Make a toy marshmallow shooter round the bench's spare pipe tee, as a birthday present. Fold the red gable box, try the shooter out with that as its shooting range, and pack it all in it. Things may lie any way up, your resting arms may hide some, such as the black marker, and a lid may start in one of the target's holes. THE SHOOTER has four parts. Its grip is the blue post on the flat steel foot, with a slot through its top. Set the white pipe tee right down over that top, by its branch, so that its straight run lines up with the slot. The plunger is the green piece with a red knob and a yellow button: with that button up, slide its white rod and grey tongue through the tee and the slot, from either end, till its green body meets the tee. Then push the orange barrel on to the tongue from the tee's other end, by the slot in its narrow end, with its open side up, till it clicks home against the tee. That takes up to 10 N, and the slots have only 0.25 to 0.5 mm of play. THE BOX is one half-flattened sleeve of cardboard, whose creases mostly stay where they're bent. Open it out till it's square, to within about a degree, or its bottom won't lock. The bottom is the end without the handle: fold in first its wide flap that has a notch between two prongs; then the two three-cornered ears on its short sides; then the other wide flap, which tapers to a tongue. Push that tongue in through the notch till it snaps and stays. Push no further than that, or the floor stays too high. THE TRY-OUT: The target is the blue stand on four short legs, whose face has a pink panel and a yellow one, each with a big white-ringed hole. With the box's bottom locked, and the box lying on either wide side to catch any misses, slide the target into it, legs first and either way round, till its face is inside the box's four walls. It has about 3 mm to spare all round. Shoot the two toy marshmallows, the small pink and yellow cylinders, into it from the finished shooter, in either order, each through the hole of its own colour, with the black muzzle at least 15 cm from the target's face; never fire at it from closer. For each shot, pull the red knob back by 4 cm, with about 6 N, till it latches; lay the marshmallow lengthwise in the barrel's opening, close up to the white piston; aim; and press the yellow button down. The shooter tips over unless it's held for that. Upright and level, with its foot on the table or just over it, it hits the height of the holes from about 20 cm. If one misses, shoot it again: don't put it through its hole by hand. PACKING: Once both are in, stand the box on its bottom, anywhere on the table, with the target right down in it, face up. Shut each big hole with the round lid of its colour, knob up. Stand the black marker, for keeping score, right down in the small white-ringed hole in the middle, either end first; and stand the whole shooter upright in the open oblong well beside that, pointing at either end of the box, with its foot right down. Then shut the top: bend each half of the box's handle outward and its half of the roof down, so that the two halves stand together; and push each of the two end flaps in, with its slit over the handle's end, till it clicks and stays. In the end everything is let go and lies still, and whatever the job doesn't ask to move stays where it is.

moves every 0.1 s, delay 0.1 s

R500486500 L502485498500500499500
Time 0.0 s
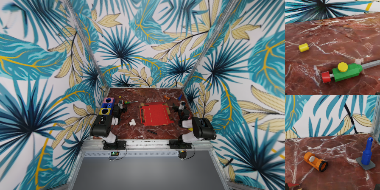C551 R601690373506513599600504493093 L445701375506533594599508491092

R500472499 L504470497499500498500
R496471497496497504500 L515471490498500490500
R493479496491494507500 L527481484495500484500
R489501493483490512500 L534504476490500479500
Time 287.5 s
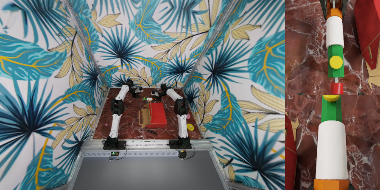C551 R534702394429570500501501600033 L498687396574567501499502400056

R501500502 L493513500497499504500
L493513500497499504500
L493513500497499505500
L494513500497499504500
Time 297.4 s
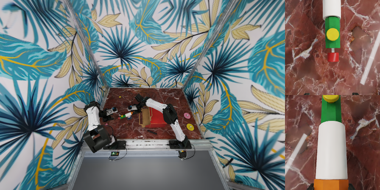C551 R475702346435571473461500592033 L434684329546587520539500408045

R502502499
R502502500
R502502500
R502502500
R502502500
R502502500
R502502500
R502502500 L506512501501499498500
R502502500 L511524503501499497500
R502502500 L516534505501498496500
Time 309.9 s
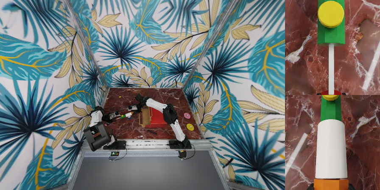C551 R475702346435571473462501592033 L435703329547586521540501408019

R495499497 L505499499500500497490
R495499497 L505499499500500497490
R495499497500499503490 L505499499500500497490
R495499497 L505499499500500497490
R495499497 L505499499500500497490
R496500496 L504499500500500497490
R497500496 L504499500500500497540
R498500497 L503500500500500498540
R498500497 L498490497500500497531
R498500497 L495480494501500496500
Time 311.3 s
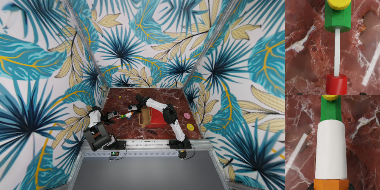C551 R475702346435571473462500592033 L430701328543587522543501410059

R499499497 L503478495501504494500
R499499497 L505481493501504493500
R499499497 L506483493501504493500
R499499497 L504482495501503494500
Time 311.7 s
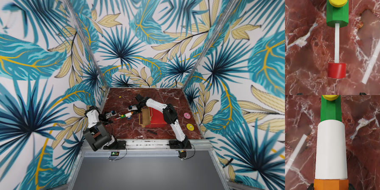C551 R475702346434570472461500592033 L428697327543588522543501410059

R500499497 L504481497502503494500
R500499497 L504481497501503494500
R500499497 L503482496501503494500
R500499497 L505484496501503494500
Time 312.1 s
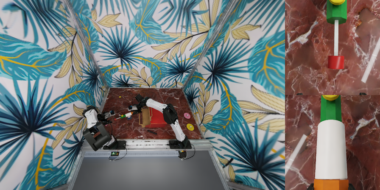C551 R475702346434570473462500592033 L426694326543588522542501409059

R500499497 L507486497502503493500
R500499497 L508488498502503493500
R500499497 L508488499502502494500
R500499498 L508488500502502494500
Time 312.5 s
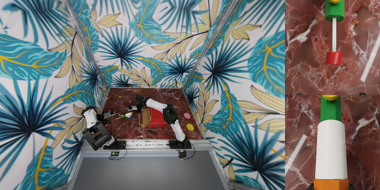C551 R475702346434570473462500592033 L426694326543588521542501409059

R500499498 L508488500502502494500
R500499498 L508488501502502494500
R499499498 L508488501502502494500
R499499498 L508489500502502494500
R499499498 L508489500502502494500
R499499498 L509489500502502494500
R499499498 L509489500502502494500
R499499498 L509489500502502494500
R499499498 L509489500502502494500
R499499498 L509489500502502494500
R499499498 L508490501502502494500
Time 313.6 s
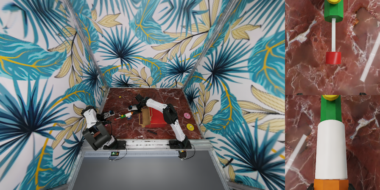C551 R475702346434570473462500592033 L426693325544588520541500409059

R499499499 L507492501502501495500
R499499499 L505495501502500496500
R499499499 L504497501502500497500
R499499499 L503497501501500497500
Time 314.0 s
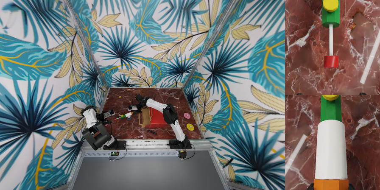C551 R475702346434570473462500592033 L427691325546586520540500408059

R499498499 L503498501
R499498499 L502498501
R499499499 L502498501
R499499499 L502498501
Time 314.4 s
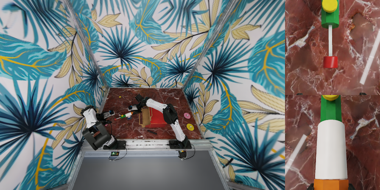C551 R475702346434570473462500592033 L427691325547586520540500408059

R499499499 L502497501
R499499499 L502497502
R499499499 L502498502
R499499499 L502498502
L502498502
L502498502
L502498502
L501498501
L501498501
hold
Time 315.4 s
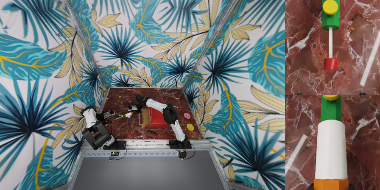C551 R475702346434570473461500592033 L427691325548585521540500408059

hold
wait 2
R500499500500500500524
R500499500500500500524
R500499501500500500521
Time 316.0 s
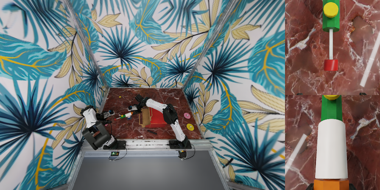C551 R475703345436571472461501592045 L428690326548585521540500408059

R498495504
R498494507501500504500
R497494508501500504500
R501485509501500505500 L492504499497494504500
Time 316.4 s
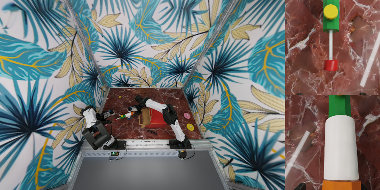C551 R476704344438573472461502592055 L428690326549585521540500408059

R505476511501500505500 L485509498494489508500
R507467513501500505500 L478513497491484513500
R509458515502500506500 L473516496488481516500
R509447515503500507500 L472517494488480517493
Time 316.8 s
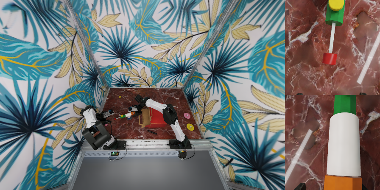C551 R477702344440574470461505592055 L425692326543588521547498412059

R509440512503501507500 L473517494487480516493
R507441509503501508500 L477515494490484514500
R509437505504503508500 L478513495491485514495
R512435501504505508500 L479514495491486514495
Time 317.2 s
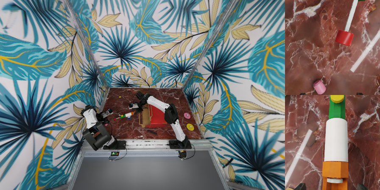C551 R480693346440574471463505593055 L418695325529594517561495421052

R513434502504507507500 L479513496491486514500
R516435500504511507500 L479513496491486514500
R520438499503513507500 L478514495491485514500
R522443497502515507500 L478514495491485513500
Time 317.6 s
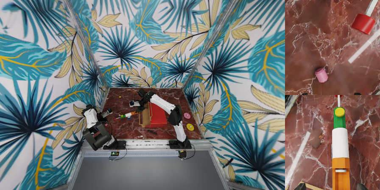C551 R484679344437574477468503595055 L414698324518598512570495429049

R525448496502516507500 L477515495490484514500
R527453495502518508500 L476516495490484514500
R525458497503518508500 L477515495491485514500
R525459498503519510500 L482512496493488511500
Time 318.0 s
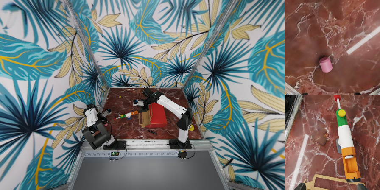C551 R493668339435575486482503598055 L409701323508600505579497439049

R523461499504518511500 L487508497496492509500
R521465499504517511500 L491506498497495506500
R513470504504513510500 L493505498498497505500
R510473506504512510500 L494505499498498505500
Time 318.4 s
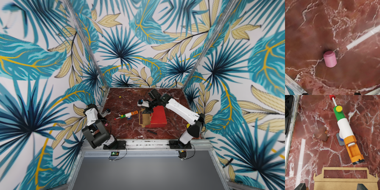C551 R502661334432573497498502600055 L407702323504600502583498444049

R508478505503510510500 L494505499499498505500
R510480503503509510500 L494505499499498505500
R508477504504508510500 L494505499499498504500
R506475506505507511500 L494505499499498504500
